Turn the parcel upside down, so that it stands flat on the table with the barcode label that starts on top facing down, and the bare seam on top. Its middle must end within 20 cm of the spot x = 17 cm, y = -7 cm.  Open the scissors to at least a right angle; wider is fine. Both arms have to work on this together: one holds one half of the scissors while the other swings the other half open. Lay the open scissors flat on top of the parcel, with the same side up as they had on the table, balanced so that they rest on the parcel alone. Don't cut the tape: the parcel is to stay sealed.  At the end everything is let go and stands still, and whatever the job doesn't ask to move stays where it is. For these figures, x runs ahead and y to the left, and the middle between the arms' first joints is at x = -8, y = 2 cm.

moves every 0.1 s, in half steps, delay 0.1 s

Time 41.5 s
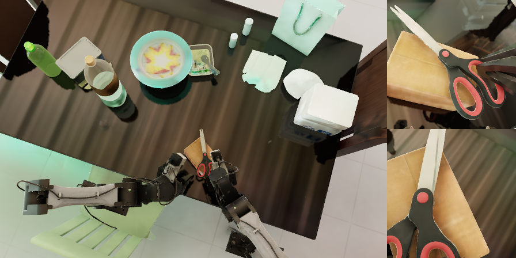C577 R517780283482576562596501528012 L491770277565560546572469438055

L537518523498492510500
L540502520498494505500
L541504521498494505500
L537508519498494505500
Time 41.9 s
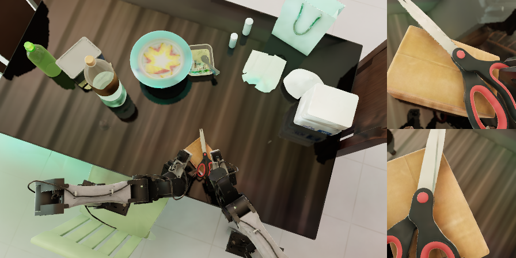C577 R517780283481576562596501528012 L494776281558566548577475441055

L526510511498496505500
L523508506
L518508504499498503500
L518510504498498505500
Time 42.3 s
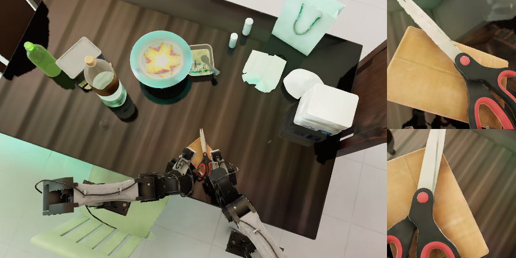C577 R517780283482576562596500528012 L496779283555568549579478443055

L516514505498498505500
R497496504 L514516504499498507500
R495496503 L511516503498498505500
R493496504 L509514504498498505500
